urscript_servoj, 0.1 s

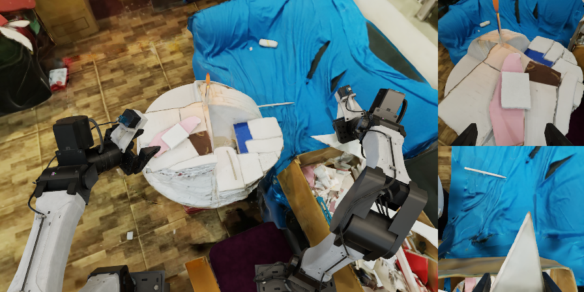R joints -31 102 74 -28 -16 -42, 413 -422 310, 60 -3 -80, 21 -96 19, 46. L joints 2 69 56 -31 39 35, 328 136 422, 58 -61 -54, -75 -66 -5, 64. Camera -10 -32 1044, 45 -1 -89, -5 -100 -1
servoj([-0.5403, 1.7862, 1.2928, -0.4918, -0.2840, -0.7355]) # right
rq_move(130) # right
servoj([0.0386, 1.2015, 0.9825, -0.5472, 0.6883, 0.6040]) # left
rq_move(83) # left

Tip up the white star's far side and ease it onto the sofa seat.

servoj([-0.3979, 2.0875, 1.7128, -0.7483, -0.1070, -0.3198]) # right
rq_move(255) # right
servoj([0.0508, 1.1803, 1.0039, -0.5596, 0.7122, 0.6104]) # left
